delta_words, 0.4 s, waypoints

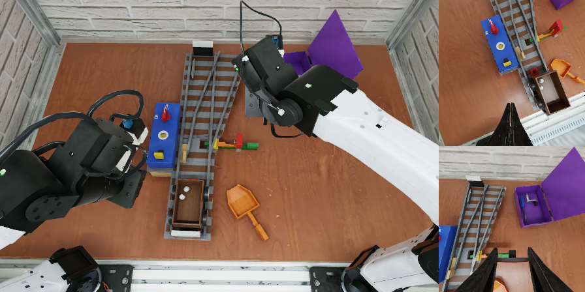R 106 498 367, 6 75 66, 100 -6 -2, 47. L -169 529 195, 18 89 42, 92 0 -39, 0. Camera 716, 0 90 44, 100 0 0

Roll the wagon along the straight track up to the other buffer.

R right 20 down 8 away 43 tipnear 4 ccw 5 tipleft 3 close 3 L right 44 up 5 near 3 ccw 7
